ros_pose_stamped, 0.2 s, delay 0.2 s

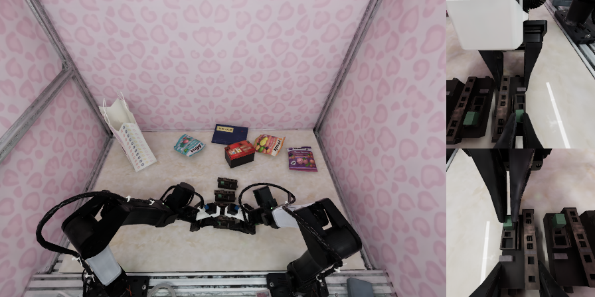R 216 -93 17, 6 78 -62, 100 -8 -1, 41. L 209 -27 43, -8 -84 -53, -100 10 0, 10. Camera -121 -61 880, 65 0 -76, -1 -100 -1
right_pose: {position: {x: 0.2157, y: -0.0929, z: 0.0171}, orientation: {x: -0.663, y: -0.607, z: -0.318, w: 0.300}}
right_gripper: {position: 0.0410}
left_pose: {position: {x: 0.2094, y: -0.0266, z: 0.0432}, orientation: {x: 0.588, y: -0.649, z: 0.324, w: 0.358}}
left_gripper: {position: 0.0097}

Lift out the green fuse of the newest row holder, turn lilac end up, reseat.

right_pose: {position: {x: 0.2073, y: -0.1048, z: -0.0027}, orientation: {x: -0.694, y: -0.602, z: -0.276, w: 0.283}}
right_gripper: {position: 0.0000}
left_pose: {position: {x: 0.2057, y: -0.0105, z: 0.0873}, orientation: {x: 0.568, y: -0.661, z: 0.329, w: 0.363}}
left_gripper: {position: 0.0000}
